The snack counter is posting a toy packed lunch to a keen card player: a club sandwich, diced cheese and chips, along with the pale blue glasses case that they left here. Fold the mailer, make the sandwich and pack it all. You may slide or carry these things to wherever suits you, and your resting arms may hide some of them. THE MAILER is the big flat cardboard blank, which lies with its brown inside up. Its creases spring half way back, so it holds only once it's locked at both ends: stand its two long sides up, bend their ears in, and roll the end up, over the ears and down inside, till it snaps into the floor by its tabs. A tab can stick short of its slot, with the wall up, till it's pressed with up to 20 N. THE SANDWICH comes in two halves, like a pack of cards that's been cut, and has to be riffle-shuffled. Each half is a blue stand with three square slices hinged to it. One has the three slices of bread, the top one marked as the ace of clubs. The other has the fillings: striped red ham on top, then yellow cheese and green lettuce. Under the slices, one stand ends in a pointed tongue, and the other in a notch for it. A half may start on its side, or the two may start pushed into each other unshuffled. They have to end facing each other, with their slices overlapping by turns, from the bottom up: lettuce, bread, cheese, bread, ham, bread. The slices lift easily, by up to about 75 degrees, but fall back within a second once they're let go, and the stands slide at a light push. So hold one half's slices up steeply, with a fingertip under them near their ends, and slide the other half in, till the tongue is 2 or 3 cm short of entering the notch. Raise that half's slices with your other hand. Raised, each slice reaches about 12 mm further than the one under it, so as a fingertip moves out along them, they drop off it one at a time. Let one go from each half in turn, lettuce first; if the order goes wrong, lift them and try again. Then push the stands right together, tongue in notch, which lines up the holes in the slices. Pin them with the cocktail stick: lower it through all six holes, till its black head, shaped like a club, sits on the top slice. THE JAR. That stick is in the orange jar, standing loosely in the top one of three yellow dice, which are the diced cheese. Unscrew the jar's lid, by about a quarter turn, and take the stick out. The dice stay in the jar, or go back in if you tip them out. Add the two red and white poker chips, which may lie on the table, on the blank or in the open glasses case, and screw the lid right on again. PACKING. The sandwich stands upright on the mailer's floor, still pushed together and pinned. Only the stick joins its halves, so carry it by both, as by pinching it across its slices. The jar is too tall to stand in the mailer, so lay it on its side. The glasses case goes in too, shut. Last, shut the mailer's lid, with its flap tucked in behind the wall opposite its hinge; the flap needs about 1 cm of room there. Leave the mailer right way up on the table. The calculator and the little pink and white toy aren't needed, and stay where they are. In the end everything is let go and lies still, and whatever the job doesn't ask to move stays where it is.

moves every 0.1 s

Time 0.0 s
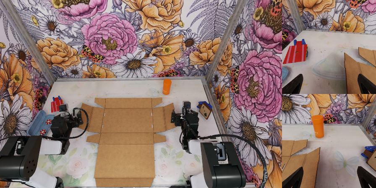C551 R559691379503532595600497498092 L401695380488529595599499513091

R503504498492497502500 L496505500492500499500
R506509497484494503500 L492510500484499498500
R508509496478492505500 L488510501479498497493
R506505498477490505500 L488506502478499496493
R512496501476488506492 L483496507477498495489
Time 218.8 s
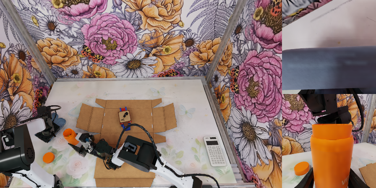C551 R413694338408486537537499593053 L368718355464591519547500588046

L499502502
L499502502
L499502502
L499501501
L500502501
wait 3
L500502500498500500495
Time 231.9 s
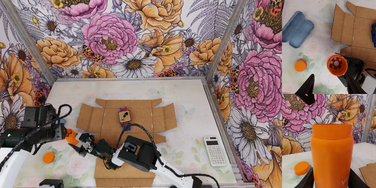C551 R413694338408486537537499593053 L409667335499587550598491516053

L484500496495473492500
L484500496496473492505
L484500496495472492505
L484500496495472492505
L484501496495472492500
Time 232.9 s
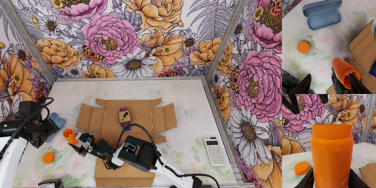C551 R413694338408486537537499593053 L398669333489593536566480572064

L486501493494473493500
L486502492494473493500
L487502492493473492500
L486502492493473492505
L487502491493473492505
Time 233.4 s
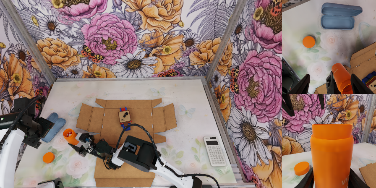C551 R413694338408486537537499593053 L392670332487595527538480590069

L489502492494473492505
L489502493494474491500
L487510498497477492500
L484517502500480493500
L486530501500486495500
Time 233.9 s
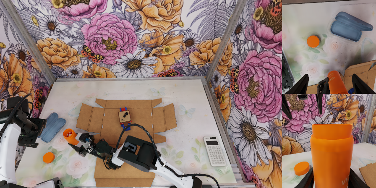C551 R413694338408486537537499593053 L385672331486597521510480597072

L488541500500492496500
L489546499499496497500
L492530501
L492528501
L492531500501501499500
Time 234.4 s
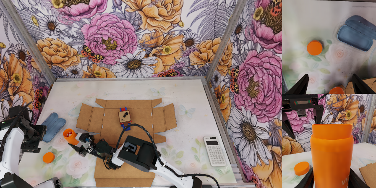C551 R413694338408486537537499593053 L380687330487597519503481598072

L492540494
L494532495
L494527499
L495523501501502498500
L496524500
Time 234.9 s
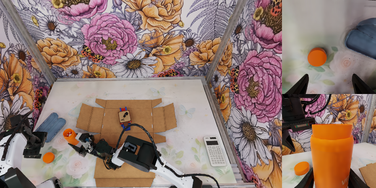C551 R413694338408486537537499593053 L377698328487597519503481598072

L498523498498501497500
L499520498498501497500
L500517498499501498500
L501515497
L502515496498501497500
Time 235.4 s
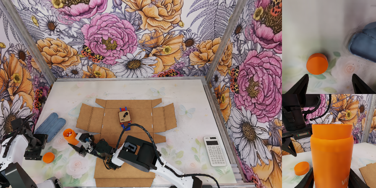C551 R413694338408486537537499593053 L375703328486597520503481598072

L501515496498501497500
L501515496498501497500
L503513496498500497500
L504510496498500497500
L504508496498500497500
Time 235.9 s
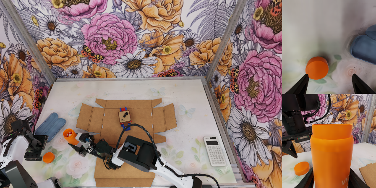C551 R413694338408486537537499593053 L374706328486597520504480598072

L505508495497500496500
L506508495497500496500
L506508494497500496500
L505507495497500496500
L506507495497500496500
L505507495497500496500
L505506495497500496500
L505506495497500496500
L505506495497500497500
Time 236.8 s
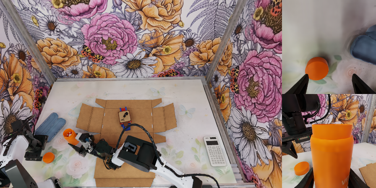C551 R413694338408486537537499593053 L374706328486597520504480598072

L505506495497500497500
L505506495497500497500
L505506495497500497500
L505506495497500497500
L505505495498500497500
L505504495498500497500
L504503496
L504503496
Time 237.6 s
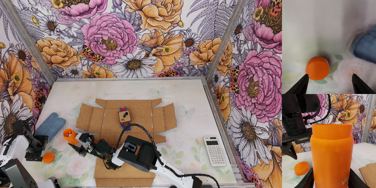C551 R413694338408486537537499593053 L375707328488597519504481598072

L503502496
L503502496
L503502496
L503502496
L503502496
L502502497
L502502498
L501501498
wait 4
L502501497501500500500
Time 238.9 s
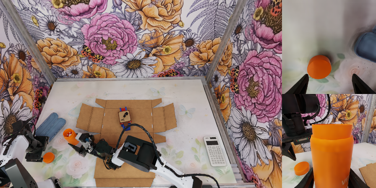C551 R413694338408486537537499593053 L375708327489598518503483598072

L504500495
L505499493502500502500
L504495495504500503500
L503494495505500503500
L503495496504500503500
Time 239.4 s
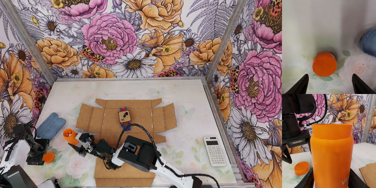C551 R413694338408486537537499593053 L378708324489597519503481598072

L501496498503500502500
L500497500
L499497502
L499497502
L499497502
L499497502
L499497502
L499497502
L499498502
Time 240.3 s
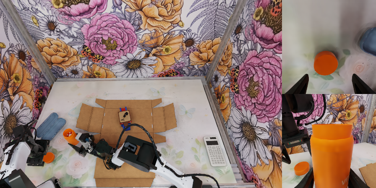C551 R413694338408486537537499593053 L378708323488597521503480598072

L499498501
L500499501
hold
L500509500495500497500
L501517498490500494500
L501517499490500494500
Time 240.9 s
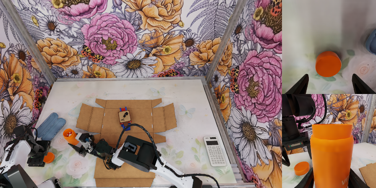C551 R413694338408486537537499593053 L379711322492599514503486599072

L500514501491501495500
L498509504493501496500
L497509504493500496500
L497506504495500497500
L497504504497500498500
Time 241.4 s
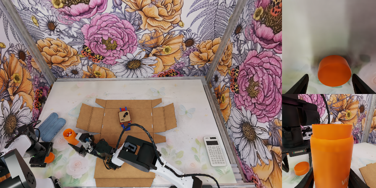C551 R413694338408486537537499593053 L379717321498600504502496600072

L496503506497501499500
L496505507496501498500
L496507507496501498500
L496507507496500498500
L496504505
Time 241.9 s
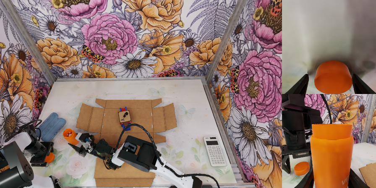C551 R413694338408486537537499593053 L379719322501600500502500600072

L496501505
L497499505
L497499504
L497499504
L497499504
L498499504
L498499504
L498500503
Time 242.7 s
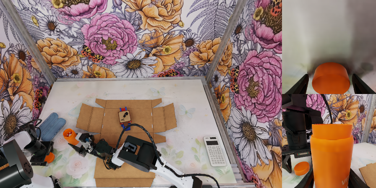C551 R413694338408486537537499593053 L378720322501600500502500600072

L498500502
L498500502
L498500502
L498499502
L498499503
L499499503
L499500502
L499500502
L498500501
hold
L499500501499500500494
L499500502499501500494
L499500502499500500488
L499500501499500500488
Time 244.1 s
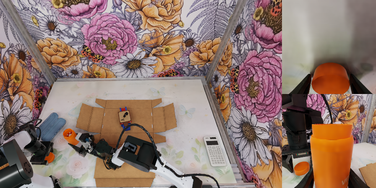C551 R413694338408486537537499593053 L378720322502600499502500600060

L499500501499500500488
L498500502500500500488
L498500502500500500488
L499500502500500500488
L499500502499501500494
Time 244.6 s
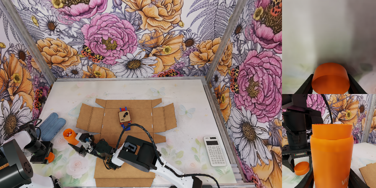C551 R413694338408486537537499593053 L378720323501600500502500600053

L499500501499501500494
L499500501499500500494
L499500501499500500504
hold
hold
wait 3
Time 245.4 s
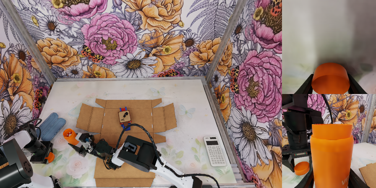C551 R413694338408486537537499593053 L378720323502600499502501600053

hold
hold
hold
L503476496500501500500
L507453491499501498500
L511431493505505499500
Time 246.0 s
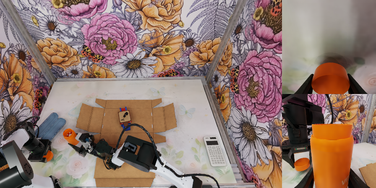C551 R413694338408486537537499593053 L377712324501600501502499600053

L516422494510510500500
L524427492512515498500
L527434491512518496500
L528439494512519496500
L527439497513520496500
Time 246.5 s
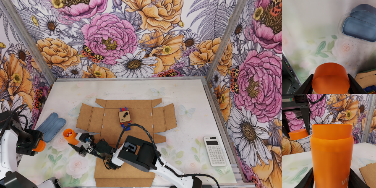C551 R413694338408486537537499593053 L381683325498598520518481596053

L524437499514521499500
L520435499515521501500
L528445502513518502500
L536456505511514502500
L546477505506510499500
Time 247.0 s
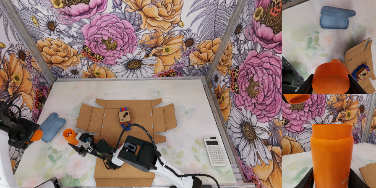C551 R413694338408486537537499593053 L389661329500593536541467585053

L549491504502504497500
L545499502499499496500
L532500501499495498500
L524501499498493498500
L519502498498493499500
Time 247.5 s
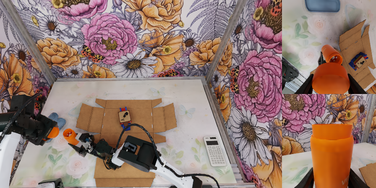C551 R413694338408486537537499593053 L406660330506594535545467583053

L519502498497494499500
L516502498497495499500
L512502499498495499500
L509500499499495499500
L509498499500496499500
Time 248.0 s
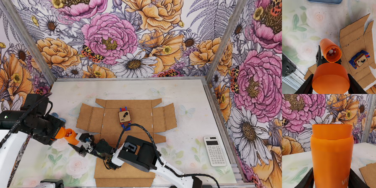C551 R413694338408486537537499593053 L412662330506595531542470585053

L508498499
L509498499500498499500
L508499499
L506498499
L503498499
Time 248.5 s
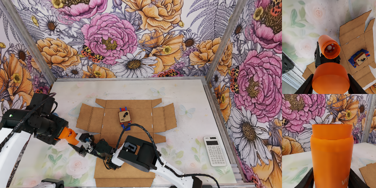C551 R413694338408486537537499593053 L416662330507595529541471586053

L501498499
L500498499
L500498499
L500498499
L500498499
L500498499
L501498499
L501498499
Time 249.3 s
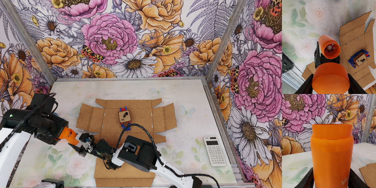C551 R413694338408486537537499593053 L416662330506595529540471587053

L500498499
L500498499
L500498499
L500498499
L498507504495500501500
L497515507491500502500
L496521510488500502500
L496521509488501502500
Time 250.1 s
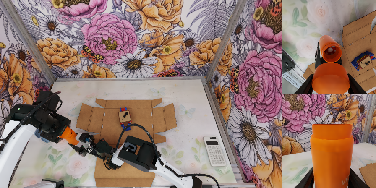C551 R413694338408486537537499593053 L416665332505597523540477589053

L495516507491501501500
L496512506493501501500
L497510505495501501500
L497509505495501500500
L497508505496500500500
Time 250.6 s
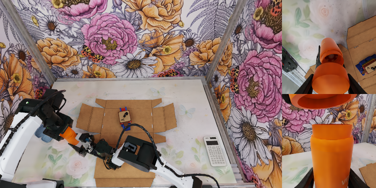C551 R413694338408486537537499593053 L415670335503599513541487590053

L497509506496500500500
L498508506496500500500
L498505504
L497503503
L497501501
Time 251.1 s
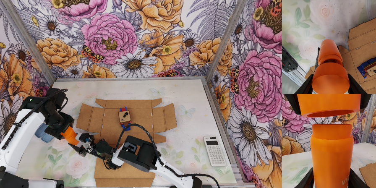C551 R413694338408486537537499593053 L415672336503600509541490591053

L498501501
L498501501
L498501501
hold
L498501500
L498501501
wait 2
L499504501498501500500
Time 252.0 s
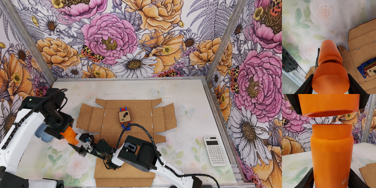C551 R413694338408486537537499593053 L415672336503600509541490591053

L499507501496501500500
L500508501496500500500
L500509502495500500500
L501509501495500500500
L501509501495500500500
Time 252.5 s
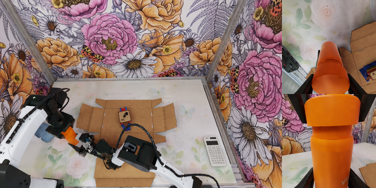C551 R413694338408486537537499593053 L414675337502600505541495591053

L501506501497500500500
L501503500
hold
hold
L501501500499500499514
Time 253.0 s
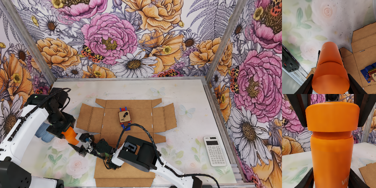C551 R413694338408486537537499593053 L414676337501600503541497591055

L501501500499500499511
L501501500499500499507
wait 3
L501502499
L501504500498500500500
L501504499
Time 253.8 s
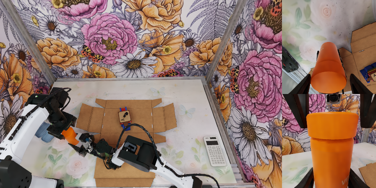C551 R413694338408486537537499593053 L414677338502600502541497591065

L500503499
hold
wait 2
L500501499499500500494
L500501499499500500494
L500501499499500500488
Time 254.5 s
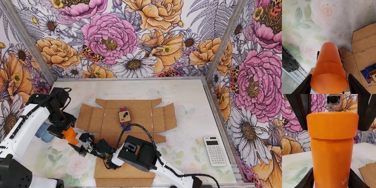C551 R414694339408486537538499593053 L414677338502600501541498591057

L500501499500500500488
L501500500500500500488
L501500500500500500488
L501500500500500500494
L501500500500500500494
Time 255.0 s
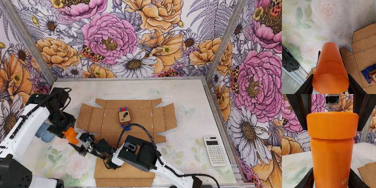C551 R414694339408486537538499593053 L414677338501600501541498591053

L501500500501520500494
L500501500501540501504
L500501500501557501500
L501501500501566501500
L501501500501571501500
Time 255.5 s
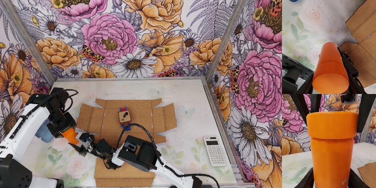C551 R414694339408486537538499593053 L414677338502600501580498560053

L501501500501573501500
L501501500501574501500
L500501500501574502500
L500501501502574502500
L500501501502575502500
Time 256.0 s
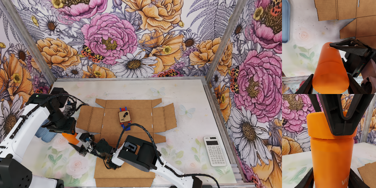C551 R414694339408486538538498592053 L414677338501600501599499487053

L500501500501556501500
L500501499500538501500
R499500497 L500500499500524501500
R499500496499497501490 L500500498500517501500
R498500495499496501490 L500500497499515501500
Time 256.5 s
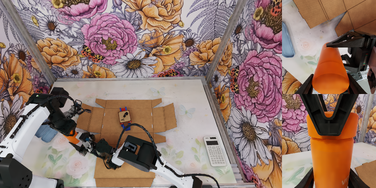C551 R414694340409486540541497591053 L415677339502600501589499454053

R498500495499496501490 L499500497500515501500
R498500495499496501490 L499500497500515501500
R498500495499496501490 L499500497499515501500
R498500495499496501490 L499500497499515501500
R498500495499496501490 L499500497500515501500
R498500495499497501490 L499500497500515501500
R498500495499497501490 L499500497500515501500
R498500496499497501490 L499500497499515501500
R498500496499497501490 L499500497500515501520
R498500496499497501490 L499500497500515501520
L499500498500510501513
R502501506501505499490 L499500498500504501500
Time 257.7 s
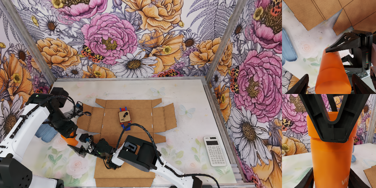C551 R413693337407485532532500595053 L415677339502600501582499443072

R503502509501506499490 L499500498
R503502509501506499490 L499500498
R503502508501506499490 L499486494508499500500
R503502508501506499490 L498472490516499499500
R503502508501506499490 L498472490516499499500
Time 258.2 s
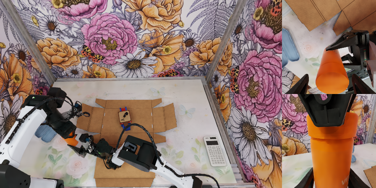C551 R413693337407485532532500595053 L415675338502600506581502442072

R503503508501506499490 L497469490517498497500
R503503508501506499490 L495473493516498496500
R502503508501506499490 L483483503511497495500
R502503508501506498490 L472489512507495493500
R502503508501505498490 L466497519503495493500
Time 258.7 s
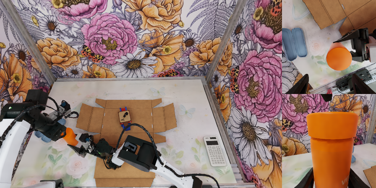C551 R413693337407484532533500594053 L407665335505597522585508448072

R502503508501505498490 L466499523501498493500
R502503507501505498490 L467500524501499494500
R502503507501505498490 L466499524502499495500
R502503507501505498490 L477498518503500496500
R502503507501505498490 L477499519503500497494
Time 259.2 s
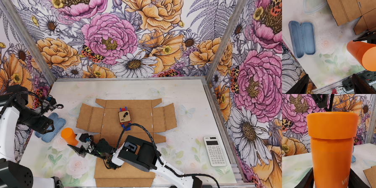C551 R413693337407484533533500594053 L392667342508598519588502453071

R502503507501505498490 L474500522504500498494
R502503507501505499490 L466501527504498498500
R501503505501504499490 L473502523504498499500
R507490507499504497490 L478503524505499500494
R512477510498504495490 L481503524506500501494
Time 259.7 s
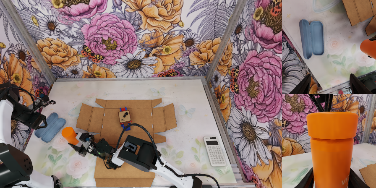C551 R414694338408486536537500593053 L381669348508598519589501455063

R517464513497504493490 L477505527507499501488
R515456512498503495490 L479504524506499501491
R519453517498505495490 L476507528507499502488
R525465520496506492490 L473508532507499503488
R530478521493506486490 L467512537507498504488
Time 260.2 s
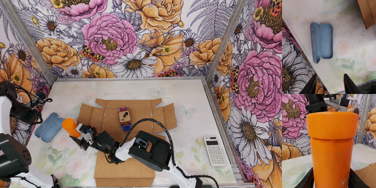C551 R420679342409493541541500591053 L373674355506598521590503456042

R525485518493505488490 L471510532507498504488
R528492520492506487490 L471511532507498504488
R531500521491507486490 L469511532507499505488
R536508523489508484490 L465514536507498506488
R531506520491507487490 L470512530506498505488
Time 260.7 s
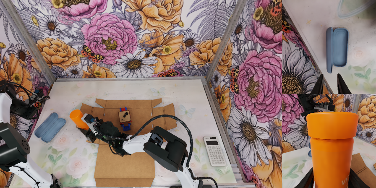C551 R430676351413510548548500588053 L363681365504597523590507456020

R533505521491507488490 L476518524505498504488
R536506521490508487490 L479523520504499503491
R540508523488508486490 L480529519503499502494
R543506526488509486490 L484529514501498501495
R544505526487510486490 L489525510
